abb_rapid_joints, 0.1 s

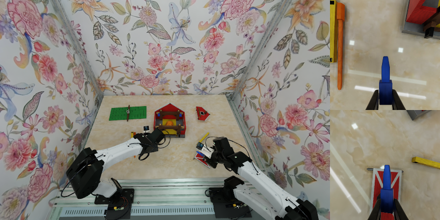R joints 22 48 26 -38 -8 -34, 191 -201 74, 42 32 -85, 81 -55 19, 16. L joints -47 84 53 -44 -20 -53, 248 132 83, 43 6 -90, 16 -99 1, 15. Camera -130 47 872, 65 -2 -76, -1 -100 1
T_ROB_R: MoveAbsJ [21.8,47.6,26.5,-38.0,-8.2,-34.5], vmax, fine, tool0;
T_ROB_R: g_MoveTo 15.7;
T_ROB_L: MoveAbsJ [-46.7,84.0,53.0,-43.6,-20.2,-52.6], vmax, fine, tool0;
T_ROB_L: g_MoveTo 14.9;

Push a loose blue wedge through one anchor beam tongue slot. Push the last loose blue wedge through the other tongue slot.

T_ROB_R: MoveAbsJ [27.4,50.8,29.7,-30.9,-0.2,-15.5], vmax, fine, tool0;
T_ROB_R: g_MoveTo 0.0;
T_ROB_L: MoveAbsJ [-48.0,87.0,56.9,-39.9,-22.7,-47.5], vmax, fine, tool0;
T_ROB_L: g_MoveTo 0.0;
